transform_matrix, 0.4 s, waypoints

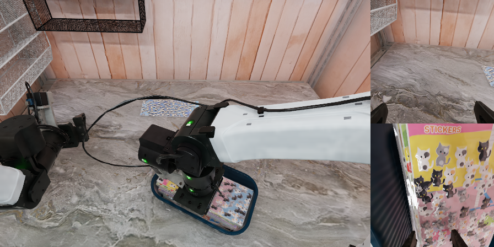R 183 -36 71, 17 -13 -98, 83 -51 22, 36. L 384 320 126, 98 8 -19, 9 -99 6, 91. Camera -48 25 534, 71 -5 -70, -3 -100 4
right matrix: 0.527 0.832 0.172 0.183 0.850 -0.510 -0.134 -0.036 -0.024 0.216 -0.976 0.071; gripper: 0.036
left matrix: 0.185 0.089 0.979 0.384 0.073 -0.994 0.077 0.320 0.980 0.057 -0.190 0.126; gripper: 0.091

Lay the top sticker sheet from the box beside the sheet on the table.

right matrix: 0.504 0.849 0.158 0.182 0.863 -0.488 -0.129 -0.034 -0.032 0.201 -0.979 0.064
left matrix: 0.184 0.089 0.979 0.384 0.073 -0.994 0.076 0.320 0.980 0.057 -0.190 0.126
